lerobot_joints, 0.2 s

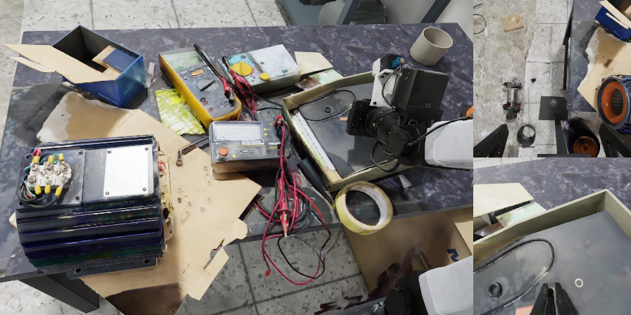R joints -18 93 33 21 0 0, 381 -419 51, 75 -23 -63, -30 -95 -2, 8. L joints 12 77 97 -83 6 11, 278 342 303, 47 -1 -89, -1 -100 0, 95. Camera 37 7 555, 47 -24 -85, -26 -96 13
{"right_j1.pos": -17.7, "right_j2.pos": 92.9, "right_j3.pos": 33.4, "right_j4.pos": 20.6, "right_j5.pos": -0.2, "right_j6.pos": 0.5, "right_grip.pos": 9, "left_j1.pos": 12.5, "left_j2.pos": 77.0, "left_j3.pos": 97.4, "left_j4.pos": -83.3, "left_j5.pos": 6.4, "left_j6.pos": 11.3, "left_grip.pos": 100}

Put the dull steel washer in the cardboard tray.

{"right_j1.pos": -18.7, "right_j2.pos": 94.1, "right_j3.pos": 35.4, "right_j4.pos": 20.3, "right_j5.pos": -0.5, "right_j6.pos": 1.5, "right_grip.pos": 6, "left_j1.pos": 12.5, "left_j2.pos": 77.0, "left_j3.pos": 97.4, "left_j4.pos": -83.3, "left_j5.pos": 6.4, "left_j6.pos": 11.3, "left_grip.pos": 100}
